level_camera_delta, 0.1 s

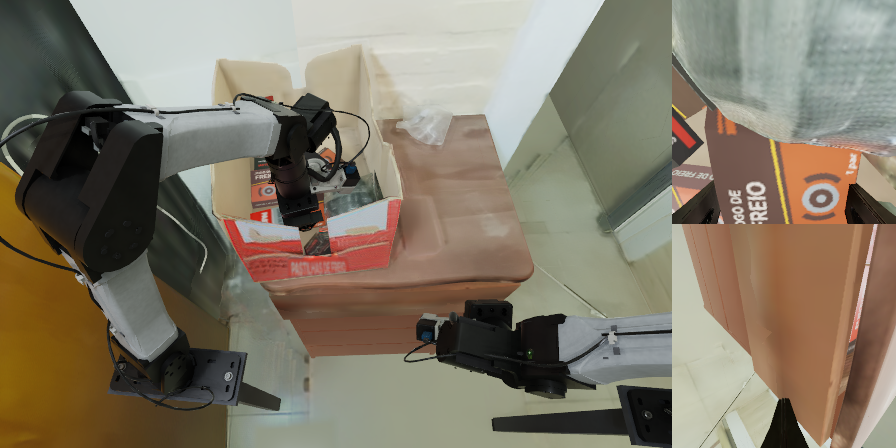R 221 674 183, 0 80 60, 0 -60 80, 0. L -90 610 374, 2 100 8, 25 8 -97, 85. Camera 649, -3 87 48, 100 4 0

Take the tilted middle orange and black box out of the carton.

R516441485483511525501 L507488508493498509470
